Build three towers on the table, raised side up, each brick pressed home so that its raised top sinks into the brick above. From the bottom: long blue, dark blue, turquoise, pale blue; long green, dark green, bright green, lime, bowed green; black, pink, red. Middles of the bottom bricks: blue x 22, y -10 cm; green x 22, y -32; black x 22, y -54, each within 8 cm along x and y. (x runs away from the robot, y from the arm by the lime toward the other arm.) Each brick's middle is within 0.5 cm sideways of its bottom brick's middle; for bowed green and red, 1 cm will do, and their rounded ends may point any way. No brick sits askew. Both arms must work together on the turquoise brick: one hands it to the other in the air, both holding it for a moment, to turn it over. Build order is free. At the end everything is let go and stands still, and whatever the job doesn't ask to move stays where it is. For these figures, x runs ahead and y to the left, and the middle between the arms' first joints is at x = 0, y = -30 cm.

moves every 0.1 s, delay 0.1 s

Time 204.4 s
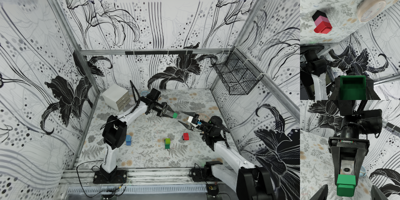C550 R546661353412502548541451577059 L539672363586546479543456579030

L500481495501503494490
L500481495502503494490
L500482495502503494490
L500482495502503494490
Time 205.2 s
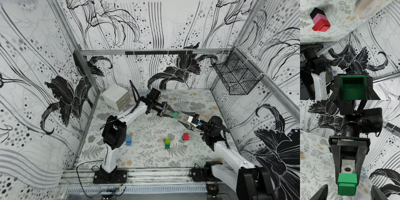C550 R546661353412502548541451577059 L539670362587545479543455578030

L500487496501502496490
L500489496501502497490
L500489497501502497490
L499489497501502497490
R500504501499500501500 L499494499500501498490
R501507503499499502500 L500500500500500500490
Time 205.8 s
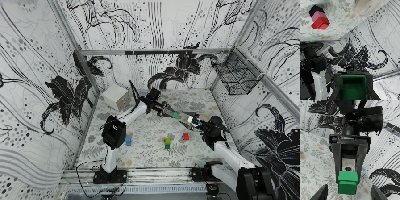C550 R546661353412502548541451577059 L539670362587544478543454578030

R500512505498499504500
R500516505498498504500
R498515503499499504500
R496510501500499503500
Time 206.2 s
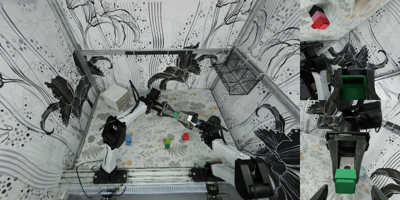C550 R545664356412500548542454578059 L539670362587544478543454578030

R492504501
R489503501
R490504504
R491504506
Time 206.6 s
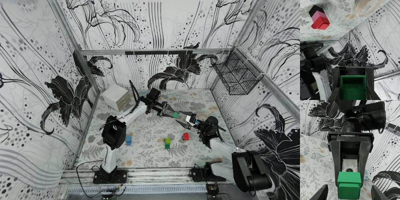C550 R542665356411498545541454579059 L539670362587544478543454578030

R493502507
R494500507
R498500506
R500501505
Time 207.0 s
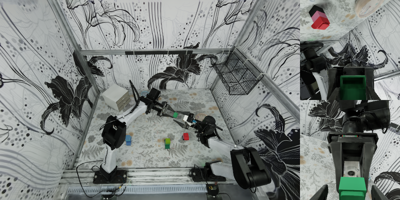C550 R540665357411498545541454579059 L539670362587544478543454578030

R501501503
R501501503
R500501502
R500501502
R500501502
R500501502
R500501502
R501501502
R500501502
R500501501
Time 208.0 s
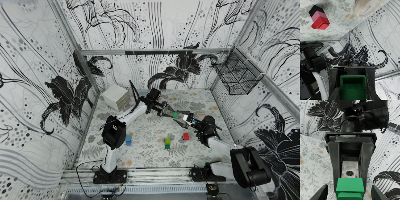C550 R540665358411498546542454578059 L539670362587544478543454578030

hold
hold
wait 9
R500501500500500500460
R500502500500500500460
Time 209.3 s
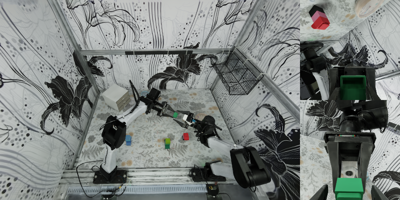C550 R540665358412498547542454578041 L539670362587544478543454578030

R500501500500500500460
R500501500500500500470
R500501500500500500470
R500501500500500500470
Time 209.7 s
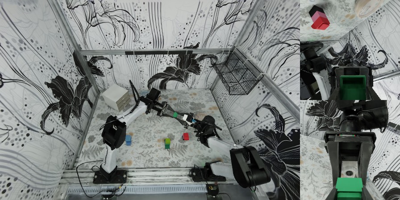C550 R540665358412498547542454578031 L539670362587544478543454578030

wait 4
L500499499500500500516
L500499499500500500516
L500499499500500500515
L499499500
hold
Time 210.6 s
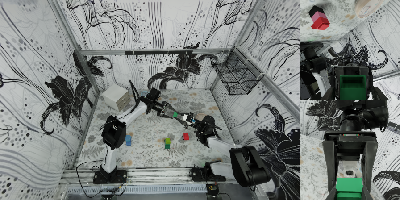C550 R540665358412498547542454578031 L539670362587544478543454578045

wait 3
R508500495 L492496501
R516501490 L485492503
R518505485498499497490 L473490504501501501500
R516508481497499495490 L462489507502501502500
R505514481493497491490 L455497505506504509500
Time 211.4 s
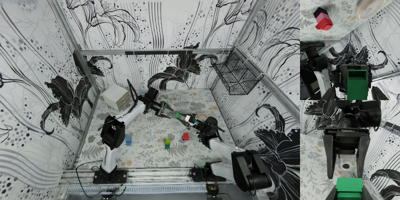C550 R544664356412498548543452576031 L532669364586546479543456579045

R499522482489497487490 L452506501509508516500
R495528485486498484490 L450521495512512526500
R493527487485499482490 L446541493513513535500
R490526487484499479490 L443559493512513542500
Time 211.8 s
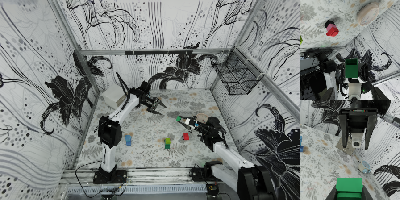C550 R543667351412512546535451580031 L519665365577561482554451568045

R491528487483500476490 L441565494511513545500
R491531485480501471490 L440560498513514546500
R492534483479502467490 L440554501515515546500
R493537480476503462490 L441551502515514544500
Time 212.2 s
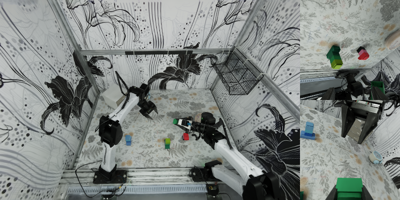C550 R537671348417538542523454586031 L503679365546588487576468556045

R496541479475504458490 L442550500513513542500
R499542478474504455490 L445541499512511536500
R503540477475505454490 L450529504513510529500
R506537476475505454490 L460518507512508521500
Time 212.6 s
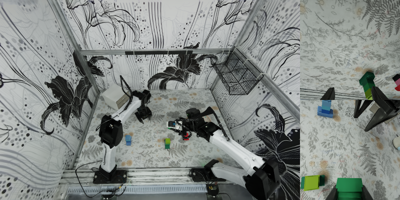C550 R529679343440574529505468595031 L489694362513599491589493545045

R507535474476506455490 L469513508510506516500
R508532474477506457490 L479509508507504511500
R509530473479506459490 L486506506504503508500
R512528475482506465490 L490504505503502506500
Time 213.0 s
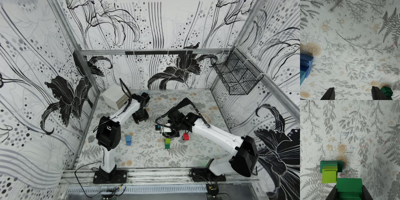C550 R524689338476596512495487599031 L483696363503600497591498541045

R513527477484506470490 L492503502502502505500
R516523482488505479490 L492503501501502505500
R514519487492504487490 L492503500501501505500
R513510491495503493490 L492503500500501505500
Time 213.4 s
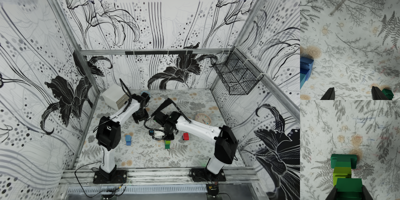C550 R524697335497600503496497600031 L483696364503600499591498541045

R511505491496503495490 L492502500500501505500
R510504491496502496490 L492502500500501505500
R509504492496502496490 L492502500500501505500
R509504491496501496490 L492502500500501505500
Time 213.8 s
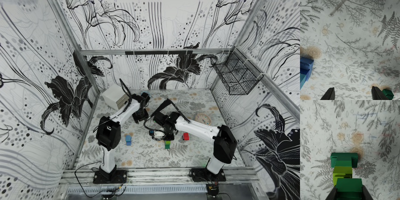C550 R525698334499600503497497600031 L483696364503600499591498541045

R509503491496501496490 L492502500500501505500
R509504491496501496490 L493502499500501504500
R508503491495501496490 L494502499500501503500
R508504491495501497490 L496502499
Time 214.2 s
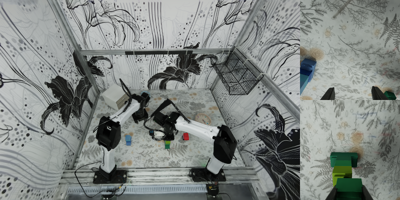C550 R525698335499600503497497600031 L482696364500600500592500540045

R508503491495501497490 L497502498
R508504491495501497490 L498502498
R508503491495501497490 L498502497
R508503491495501497490 L498502497
R508504491495501497490 L498502497
R508503491495501497490 L498502498
R508503491495501497490 L499502498
R508504491495501497490 L499501498
R508503491495501497490
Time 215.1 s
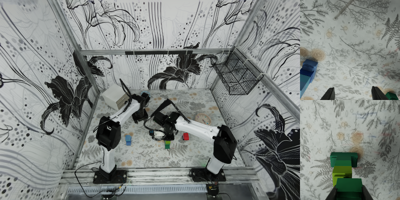C550 R525698335499600503497497600031 L481697364499600500592501539045

R508504491495501497490 L499501499
R508504491495501497490 L499501499
R508503491495501497490 L499501499
R508504491495501496490 L499501499
R508503491495501497490 L499501499
R508503491495501497490 L499501499
R508504491495501497490
R508505490495501497490
R508506490495501497490
R508507490495501497490
R508507490496501497490
R507506490496501497490
R507505491496501497490
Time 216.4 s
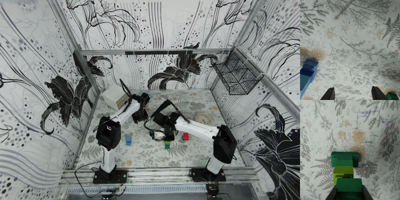C550 R526700334500600502497498600031 L481697364499600500592501539045

R506503492496501497490
R507503492496501497490
R507503492496501497490
R507503492496501497490
R507503492496501497490
R507503492496501497490
R506503492496501497490
R506503493496501498490
R505502494497501498490
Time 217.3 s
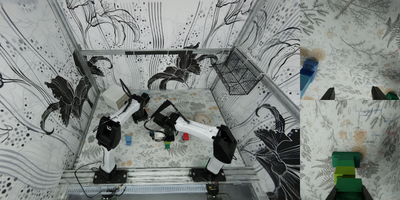C550 R526700333501600502498498600031 L481697364499600499592501539045

R504502494497501499490
R503501495
R503501495
R502501496
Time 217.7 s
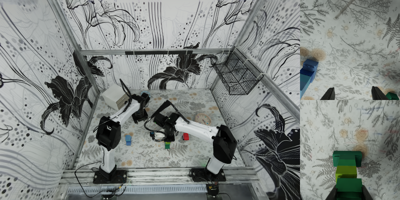C550 R527700333501600501498499600031 L481697364499600499592501539045

R502501496
R502501496
R502501496
R502501496
R502501496
R502500497
R502500498
hold
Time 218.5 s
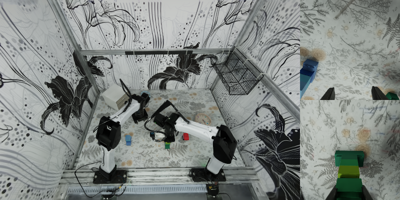C550 R527700332502600499498501600031 L481697364499600499592501539045

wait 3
R500501501
R500503501
R500504501
R499505501
R498504502
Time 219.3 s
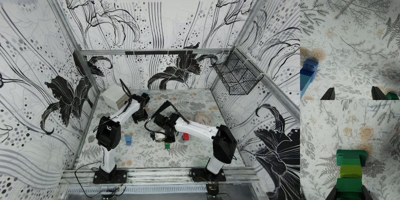C550 R528701331503600498498502600031 L481697364499600499592501539045

R497504503
R498506503500500500490
R499508502
R500510501499500498490
R501513499
R501513499
R502513500
R502513500498500497490
R502513499498500497490
R502512500
R502512500
R502512500
R502512500
R497512505502499500490
R492511510505499502490
R490512514505500502490
R489512517505500502490
R489512517505500502490
R488512517505500502490
R487513504499499501490
R487514491494497501490
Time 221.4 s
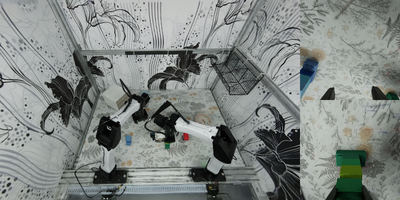C550 R528701332502600499498501600031 L481697364499600499592501539045

R488514491495498501490
R489514492496498502490
R505514500499500496490
R521515508502502491490
R521515509502501491490
R518515508502501492490
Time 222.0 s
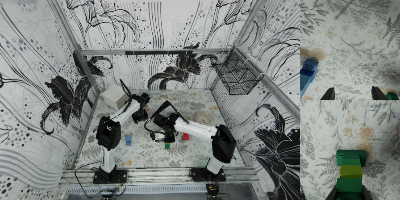C550 R528701332503600499499501600031 L481697364499600499592501539045

R510518502499500494490
R503522496497499496490
R505525495496499494490
R508529494495499493490
R510529495495499492490
R510529495495499492490
R509528495495499493490
R509528496495499492490
R509528496495499493490
R509528495495499493490
R510528495495499492490
R509528495495499493490
R496519501498499498490
R484512506501498503490
R484513506501498503490
R484513507501498503490
R484513508501498503490
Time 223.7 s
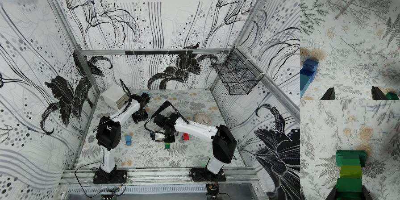C550 R528701332503600499499501600031 L481697364499600499592501539046

R484513509501498503490
R497514510501499498490
R510515511502501493490
R511515510502501493490
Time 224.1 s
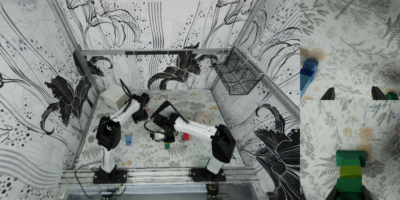C550 R527701332503600498499502600031 L481697364499600499592501539046

R510515509501500494490
R501516494496498497490
R493516479491496500490
R493516480491497500490
R494516483492497500490
R500519489494498498490
R506522496496499495490
R508526494495499494490
R509530492494499493490
R509529492494499493490
R508528493494499493490
R508527493494499494490
R508527493494499494490
R508527493494499494490
R508527493494499494490
R508527493494499494490
R508527493494499494490
R501512498498499498490
R495496502501499503490
R496492502
R496487502
R497486502500499500490
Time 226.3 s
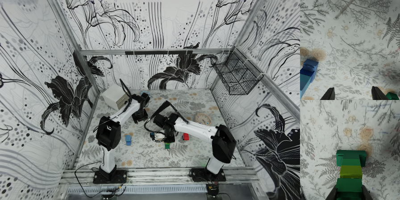C550 R528701331503600498498502600031 L481697364499600499592501539046

R499484503499500499490
R499490503
R499498502
R499504502
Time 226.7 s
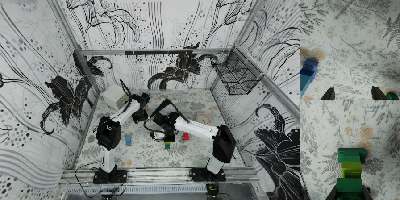C550 R528698331504600497498503600031 L481697364499600499592501539046

R498506502
R498506503
R498507503
R497506503
